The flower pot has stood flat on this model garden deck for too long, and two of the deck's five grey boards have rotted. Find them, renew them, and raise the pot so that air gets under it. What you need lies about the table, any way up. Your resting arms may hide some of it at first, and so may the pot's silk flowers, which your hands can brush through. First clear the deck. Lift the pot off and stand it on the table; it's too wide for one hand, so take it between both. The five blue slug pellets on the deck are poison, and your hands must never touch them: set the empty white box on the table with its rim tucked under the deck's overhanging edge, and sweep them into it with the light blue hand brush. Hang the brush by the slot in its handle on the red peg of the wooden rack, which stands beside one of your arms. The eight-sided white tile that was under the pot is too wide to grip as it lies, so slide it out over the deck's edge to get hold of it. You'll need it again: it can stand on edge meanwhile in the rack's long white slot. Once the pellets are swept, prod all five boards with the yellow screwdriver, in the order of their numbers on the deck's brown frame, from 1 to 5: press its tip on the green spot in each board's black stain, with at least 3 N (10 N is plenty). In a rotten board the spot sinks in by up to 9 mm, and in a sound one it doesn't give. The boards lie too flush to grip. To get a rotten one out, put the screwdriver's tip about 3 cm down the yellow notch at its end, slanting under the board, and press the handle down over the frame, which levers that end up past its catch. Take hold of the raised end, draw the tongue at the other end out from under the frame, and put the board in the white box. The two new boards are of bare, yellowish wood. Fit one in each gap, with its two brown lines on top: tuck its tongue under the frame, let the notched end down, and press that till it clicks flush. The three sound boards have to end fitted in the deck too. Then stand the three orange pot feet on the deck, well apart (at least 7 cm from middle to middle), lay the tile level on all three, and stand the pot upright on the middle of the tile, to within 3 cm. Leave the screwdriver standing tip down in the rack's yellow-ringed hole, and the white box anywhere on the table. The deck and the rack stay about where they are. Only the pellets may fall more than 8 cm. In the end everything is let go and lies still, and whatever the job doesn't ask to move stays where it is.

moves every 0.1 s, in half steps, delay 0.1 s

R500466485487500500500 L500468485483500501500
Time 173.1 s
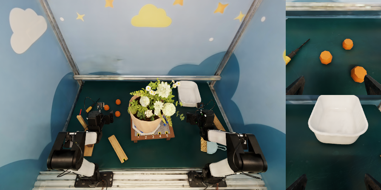C550 R593704375501553585600499500092 L439701376505542591600498495092

R501434469471500500500 L501436469468498502500
R500398458462500500500 L501400460457498502500
R499392450456500501500 L500398452448498502500
R500424429441500501500 L501440431431498504500
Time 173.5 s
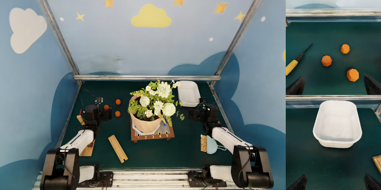C550 R592688374501557582600499500092 L439684375505547588600498495092

R501456411428500501500 L500474414416496504500
R502458404425500500500 L501474407416496504500
R501448402428500501500 L498458406418496505500
R501446402429500500500 L496452407420496504500
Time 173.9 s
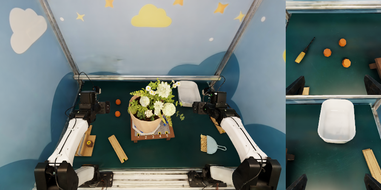C550 R592670369500574568600500500092 L440669369504569572600498496092

R502444400429500500500 L497448404423496505500
R501440398429500500500 L497444400423496505500
R503434397429500500500 L498440397423496505500
R502466411442500498500 L496468411440496504500
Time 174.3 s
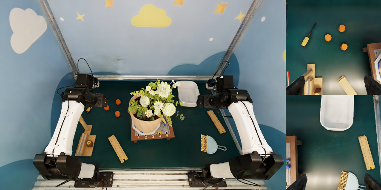C550 R592655362500588548600500500092 L440654362503587550600498498092

R502498424457500498500 L496500425455496503500
R502524433466498498500 L496522435467496504500
R501518455478498499500 L497514460479498503500
R502512471484498499500 L497506479488498503500
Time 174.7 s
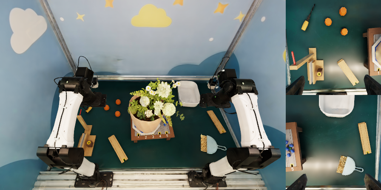C550 R592651355500594533600500499092 L440651354502594533600498499092

R501508479488500499500 L496504486492498502500
R502506486493500499500 L497502493
R502502495
hold
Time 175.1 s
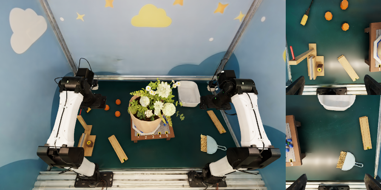C550 R592652352500596528600500500092 L439652352501596528600499499092

L499496503
hold
hold
hold
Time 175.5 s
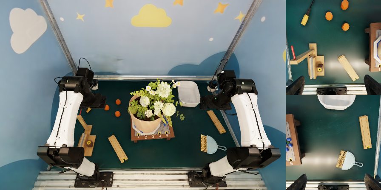C550 R592652351500596528600500500092 L439652352501596528600499500092

hold
R486502502510488507500 L510504502508510494500
R470506503518478514500 L521508501517522485500
R459510502525470521500 L529512502526532479500
R449502504534464526500 L537506503532538474500
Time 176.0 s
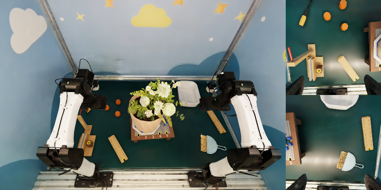C550 R591655351497596529600502505092 L440654351504595529600497496092

R443494511540460528500 L541498512540542472500
R439492515540458530500 L545498516540544472500
R438492518540458530500 L548498517541546470500
R438494518540458530500 L549496519541546470500
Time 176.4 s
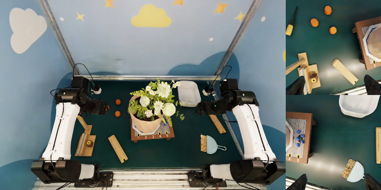C550 R585657350480590539597512521092 L444657350520590539597487480092

R437490516541458532500 L548494517544546471500
R436488514543456531500 L549492515544548471500
R436486514543456531500 L550490512546548470500
R435486513543456531500 L550488512546548470500
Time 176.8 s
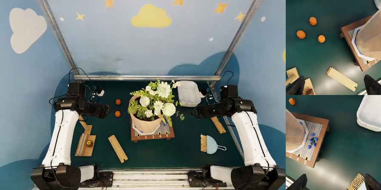C550 R578660350461580545589521540092 L449659351539580546589478461092

R434484511544456532500 L551488509546548470500
R435482508544456532500 L550486508546548470500
R436480505544456532500 L549486506547548469500
R436478505546456532500 L547484502547548469500
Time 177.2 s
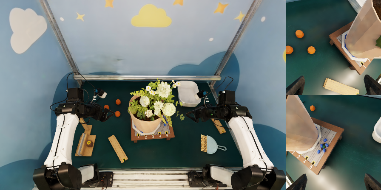C550 R570663351443567547577525558092 L454662352558567547577474442092

R437478503546456532500 L548484500549548468500
R438478500546456532500 L547482498549548468500
R439476497546454532500 L546486499547548469500
R438478496546454532500 L543488498547546467500
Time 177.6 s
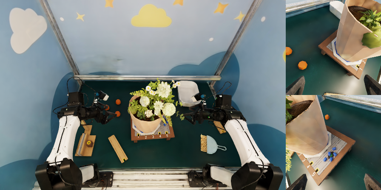C550 R564664352429553545565525572092 L459663352572553545563475427092

R438480494544452532500 L542492496544546466500
R437486492542454533500 L540492492544546466500
R443486491539456532500 L538488491544544466500
R448482489538460529500 L534488488541540470500
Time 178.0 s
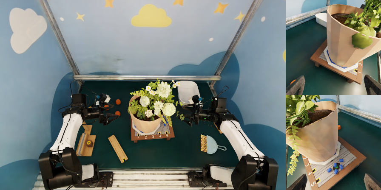C550 R556665353414534537545518588092 L465664354587535535543481412092

R457478489532464525500 L530488484536534472500
R468478488525474519500 L523486483529526478500
R472482487519476518500 L522486481526522479500
R473488484516478515500 L520486482523520478500
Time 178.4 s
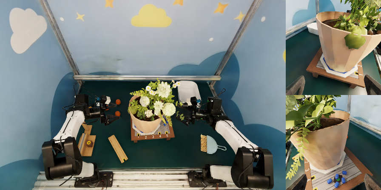C550 R551665354407521529532509594092 L468665354593523527530489405092

R473492484514476516500 L521490484521522479500
R472496482514476516500 L522494485518522478500
R474496481514478516500 L519492484517520479500
R478494482510482511500 L515480484516516482500
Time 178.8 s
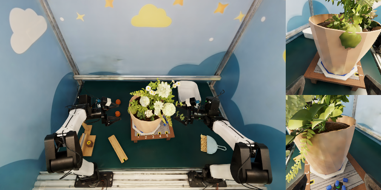C550 R548665354404515524525505597092 L470666354596518521523493403092

R486488484508486507500 L509472487515510484500
R491488485505488506500 L507472488511506486500
R491490485503490505500 L507476486507506486500
R491494486502492504500 L507478488505504487500
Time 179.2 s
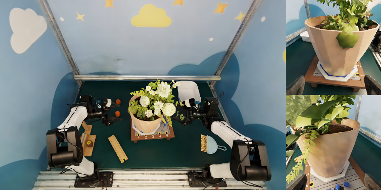C550 R547664354403511521521501598092 L471667354597515517518498402092

R493496486500492504500 L506480489503504488500
R494498487499494503500 L504486494502502490500
R495500489 L500492496
R497502493 L501496497
